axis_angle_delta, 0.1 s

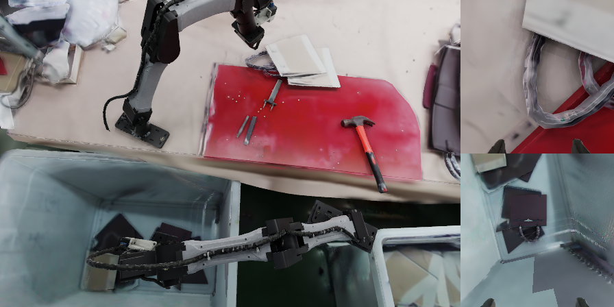R -318 108 30, -7 39 -92, 98 19 1, 55. L 440 154 96, 24 -12 -96, -44 -90 0, 47. Camera -188 -77 826, 28 15 -95, 44 -90 -1

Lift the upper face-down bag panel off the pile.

right position: 0.0 0.0 0.0; gripper: 5.5
left position: 1.3 0.1 -4.3; rotation: 0.48 0.85 0.22 2.3; gripper: 4.6
